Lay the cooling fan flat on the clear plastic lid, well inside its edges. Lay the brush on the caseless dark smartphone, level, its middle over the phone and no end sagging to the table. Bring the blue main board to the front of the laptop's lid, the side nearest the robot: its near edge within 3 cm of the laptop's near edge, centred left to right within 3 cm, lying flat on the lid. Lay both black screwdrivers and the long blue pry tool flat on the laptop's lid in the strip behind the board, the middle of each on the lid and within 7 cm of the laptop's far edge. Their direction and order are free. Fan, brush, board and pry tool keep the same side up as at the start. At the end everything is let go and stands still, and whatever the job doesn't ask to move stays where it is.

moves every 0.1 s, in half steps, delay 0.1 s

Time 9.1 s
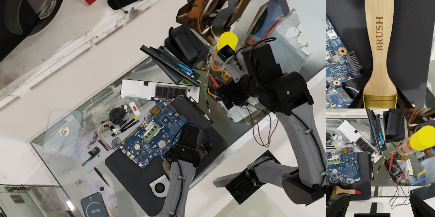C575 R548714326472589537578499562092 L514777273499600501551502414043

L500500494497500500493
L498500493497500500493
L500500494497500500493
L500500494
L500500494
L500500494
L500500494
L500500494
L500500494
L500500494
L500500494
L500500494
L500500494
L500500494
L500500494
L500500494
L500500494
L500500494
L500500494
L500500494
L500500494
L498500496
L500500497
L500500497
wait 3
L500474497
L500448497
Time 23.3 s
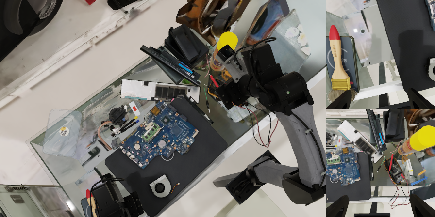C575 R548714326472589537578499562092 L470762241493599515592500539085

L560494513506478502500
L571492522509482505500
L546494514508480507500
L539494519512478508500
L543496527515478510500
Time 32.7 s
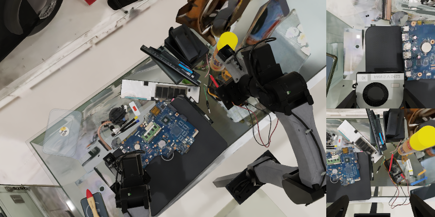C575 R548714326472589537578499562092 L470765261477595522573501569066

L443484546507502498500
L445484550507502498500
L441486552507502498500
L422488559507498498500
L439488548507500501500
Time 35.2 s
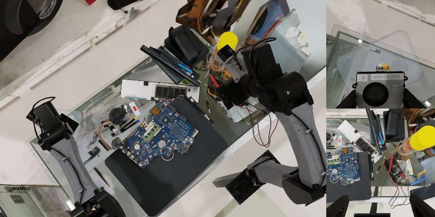C575 R548714326472589537578499562092 L410772301470593519550498587066

L484540497494494495500
L491536489495494496500
L492536491497496497500
L494542492
L491536495
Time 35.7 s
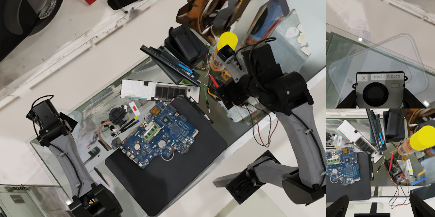C575 R548714326472589537578499562092 L409778301472595516548499588066

L487532499
L489532501
L489534501
L489534501
L487526502
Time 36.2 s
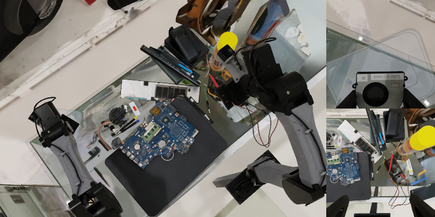C575 R548714326472589537578499562092 L409781301472595516548499588066

L487522502
L489522501
L490522499
L489522498
L490522496
L490522496
L490522496
L491522498
L491522498
L491522498
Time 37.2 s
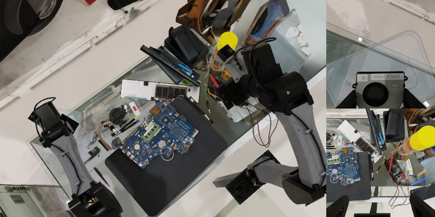C575 R548714326472589537578499562092 L408781302471594518548498588066

L493522496
L494522498
L494522498
L494520498
L494520498
L494522498
L494522498
L494520498
L494520498
L494520498
L494520498
L494520498
L494518498
L496508499
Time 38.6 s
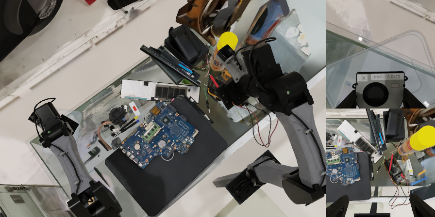C575 R548714326472589537578499562092 L408783301472595517547499588066

L497502500
hold
R488508495500490497494 L497502500500500500514
R478516491500482494494 L497502500500500500514
R459530486499468489500 L497478500500500500510
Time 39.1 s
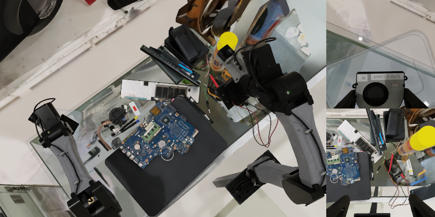C575 R547714326472589536578499563088 L408783301472595516547499588074

R448540484499458486500 L498452499
R445542487499456486500 L505426488500502500513
R448542492499458486500 L515408474499504502512
R457536494501464487500 L522410463497506500506
R460532494502466489500 L529394449500510503500
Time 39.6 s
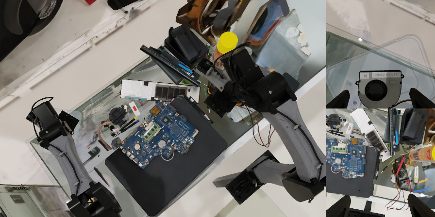C575 R537721321471592526558495581087 L408779301472595516547499588091

R461532493502466489500 L534388437502514504500
R460534494502466489500 L539392428502516504500
R470528498501476490500 L529416451505516504500
R471528496501474490500 L532422454505518504500
R470530495501472490500 L537424452505520504500
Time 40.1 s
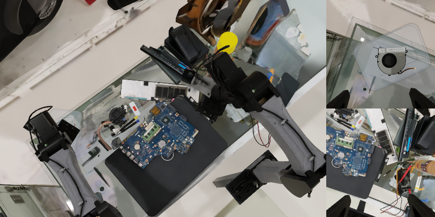C575 R531725319471593521543493590087 L412766290470594517550500587091

R463534491501468487500 L542416443507520504500
R473530495501476490500 L529418464509518505500
R473530495501474490500 L529414464510518506500
R471530493501472490500 L537420458507520504500
R461536490501468487500 L546422442506522502500
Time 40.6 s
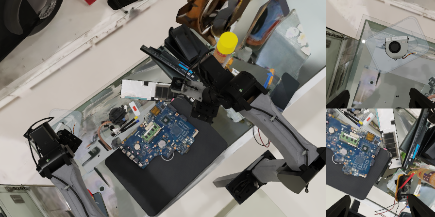C575 R526728317472594517528491596087 L416757281469593519555501584091

R471532493499476489500 L538430456507520501500
R471530493499476489500 L542428452506520500500
R471528493501472490500 L548432446503522500500
R464532490501468487500 L558430431501522498500
R471524493501474490500 L550440446501520498500
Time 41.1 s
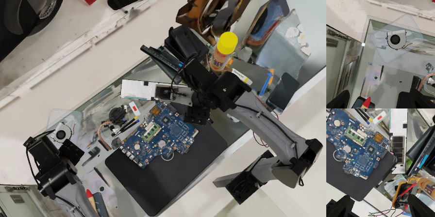C575 R520734315476596511511491599087 L420746272467591524560501580091

R470522495502474491500 L550438446503520500500
R467518495502472491500 L553442443501522498500
R460522491502468491500 L559436430500522497500
R467514495502474494500 L550442446503520497500
R470516495501474493500 L553442446503520497500
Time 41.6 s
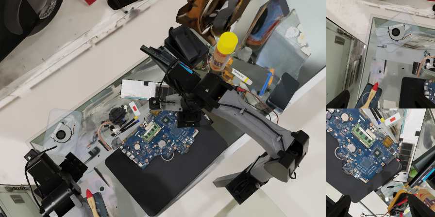C575 R514739313480598506494492599087 L425736262466590527565501576091

R467514495501472493500 L557446441501522496500
R460520491501468490500 L562438432500524497500
R471518491501474493500 L556446445501520498500
R474518490501474490500 L557442447503522500500
R471518491501472490500 L559438445504524498500
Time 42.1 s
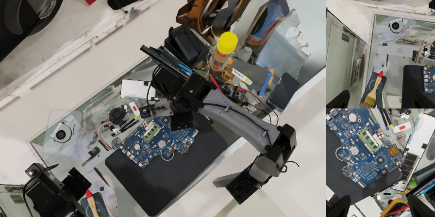C575 R508743311483599503477493597087 L431727252467590529570502572091

R462526488499466489500 L561426434506524500500
R475522489499474489500 L554432451507522501500
R469524486499468489500 L555432458506522502500
R461528484501462487500 L558438458504524501500
R450536478499452483500 L549450466506520500500
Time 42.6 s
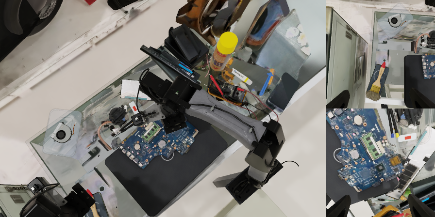C575 R501747310487599502462493592087 L435720243469590531573502568091

R452546473497448479500 L544458475507516501500
R457548473497448476500 L539468489507516501500
R463546473496448475500 L535472496506514500500
R474548475497454476500 L532472496507512501500
R487548478496462478500 L530472497507510501500
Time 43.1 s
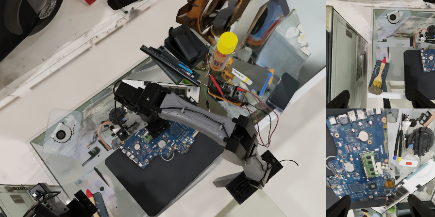C575 R487756307493600500436496576087 L437718240470590532576502566091

R500544479494470479500 L528472498507510501500
R502538483497476482500 L528472498507510501500
R506524487498482485500 L528472498507512501500
R511524488498488487500 L528472498507512501500
R511524491496492489500 L528470498507510501500
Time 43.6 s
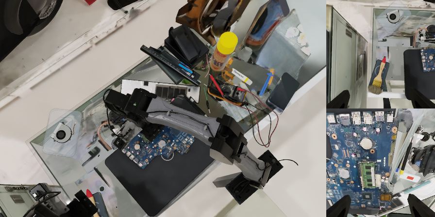C575 R484762305499600499425500566087 L437718240470590531576502565091

R511528491496494489500 L528470498509510502500
R511534491496494489500 L527472500509510502500
R511540491496494489500 L527472500507510501500
R512542489495494488500 L527472500507510501500
R511538491496496489500 L527472500507510501500
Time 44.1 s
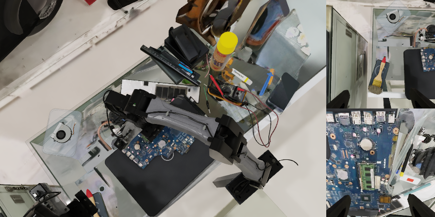C575 R484764305499600499423500564087 L437718239470590532576502565091

R511532491496496489500 L527474500507510501500
R514528491496496489500 L527474500507510501500
R514526491496496489500 L525476498507510501500
R514526491496496489500 L523478499507508501500
R515524489496496489500 L523478499506508502500
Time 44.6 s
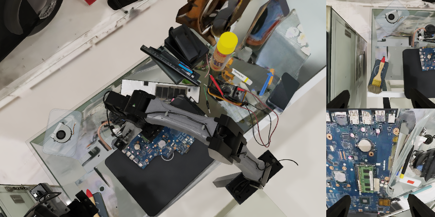C575 R483765305499600499423500564087 L438717240471590532576501564091

R515522489496496489500 L521478497506508502500
R515522489495496488500 L521478497506508502500
R514520491496496489500 L521478497506508502500
R514520491496496489500 L521478497506508502500
R514520491496496489500 L520478499506506502500
R514520491496496489500 L517480499506506502500
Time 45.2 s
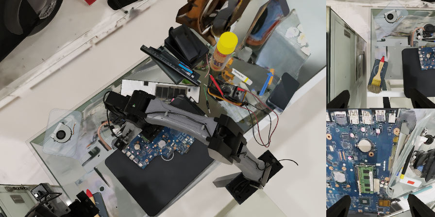C575 R484766305499600499423500564087 L438716239471590533577501564091

R515520489496498489500 L511488499
R514518491496498489500 L507496501
R514514491496498489500 L506498502
R512510492497498492500 L504498501
R512508492497498492500 L504498501
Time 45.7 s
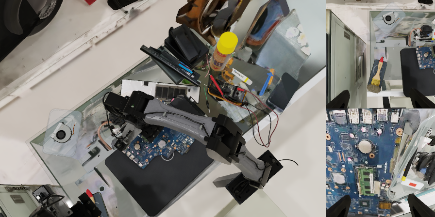C575 R484767304501600498423502563087 L440714239471589535578501563091

R512504492498498493500 L504498501
R512504492498500493500 L504498501
R512504492498500493500 L504498501
R512504492498500493500 L504498501
R512504492498500493500
R512504492498500493500
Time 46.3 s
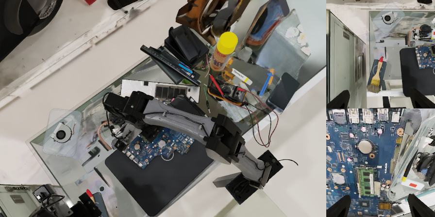C575 R484768304501600499422502563087 L440714239471589536578500562091

R512504492497500495500
R512504495497500495500
R511504496497500495500
R508502497
R508502497
R507502498
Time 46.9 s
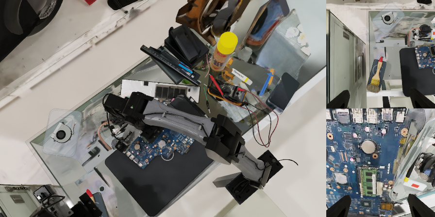C575 R485768304503600498422504563087 L440714239471589536578500562091

R506502500
R506502500
R507502492498500496492
R509504487498502496492
R510504485498502496484
R513504482497502497484
R512498484498504499488
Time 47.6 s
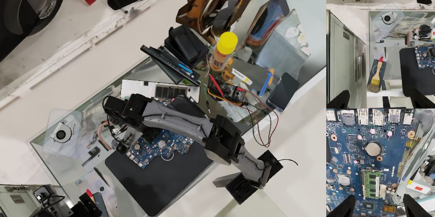C575 R486770302506600497422507562065 L440714239471589536578500562091

R508492485499506502495
R502484486500506503500
R501480487500506506500
R502480486500506506500
R505482486500506506500
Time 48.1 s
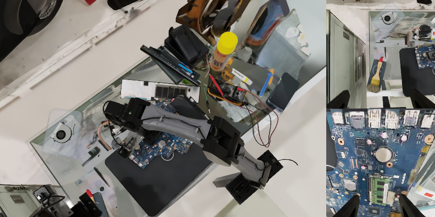C575 R488772299510599496422510562061 L440714239471589536578500562091

R501480487502506507500
R496476489502504510500
R491476495502504513500
R490478499504504514500
R489480501504504514500
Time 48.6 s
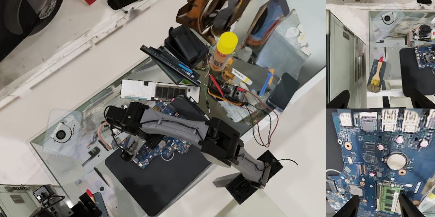C575 R490775296514599494423514562061 L440714239471589536578500562091

R486482501504504514500
R486488501504504514500
R487490502504504514500
R487496502502504513500
R500500500500500500500
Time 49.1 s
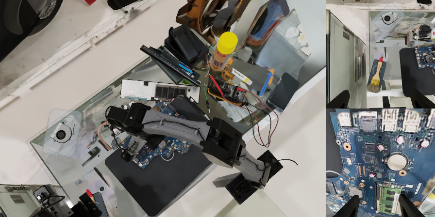C575 R490775296511599495423512562061 L440714239471589536578500562091

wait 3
R500502500
R500504500
R500504500500500500492
R500504500500500500492
R500502500500500500484
R503502497498500499484
